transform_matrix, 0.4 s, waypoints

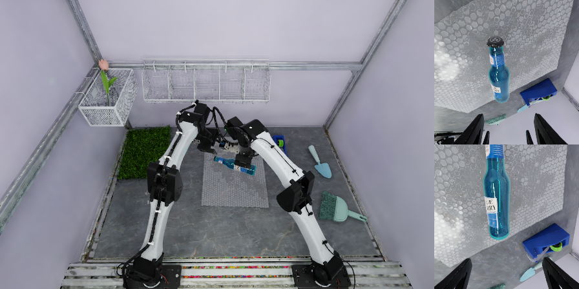R 428 -58 149, 29 -16 -94, 89 -33 33, 87. L 479 74 152, 14 -49 -86, 88 -34 34, 55. Camera -111 84 901, 63 -1 -78, -1 -100 1
right matrix: 0.364 0.886 0.288 0.428 0.930 -0.331 -0.158 -0.058 -0.045 0.325 -0.945 0.149; gripper: 0.087
left matrix: 0.457 0.878 0.140 0.479 0.802 -0.339 -0.492 0.074 -0.385 0.337 -0.859 0.152; gripper: 0.055

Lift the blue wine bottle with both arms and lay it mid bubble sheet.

right matrix: 0.368 0.882 0.294 0.429 0.929 -0.333 -0.164 -0.058 -0.047 0.334 -0.941 0.149; gripper: 0.088
left matrix: 0.452 0.881 0.137 0.480 0.806 -0.338 -0.485 0.073 -0.381 0.330 -0.864 0.148
